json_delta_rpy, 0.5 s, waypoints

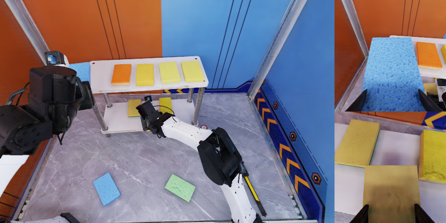R 466 43 119, 70 16 -69, 24 -97 3, 55. L 316 233 461, 91 22 -36, 23 -97 -2, 62. Camera -75 -26 810, 65 -1 -76, -2 -100 0

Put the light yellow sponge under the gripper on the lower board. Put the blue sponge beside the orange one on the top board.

{"right": {"position": {"x": 33.0, "y": 8.0, "z": -14.0}, "rotation": {"roll": 0.3, "pitch": 4.6, "yaw": -11.1}, "grip": 0.16}, "left": {"position": {"x": 102.5, "y": 8.0, "z": -51.2}, "rotation": {"roll": -1.5, "pitch": 3.2, "yaw": -9.9}, "grip": 0.22}}
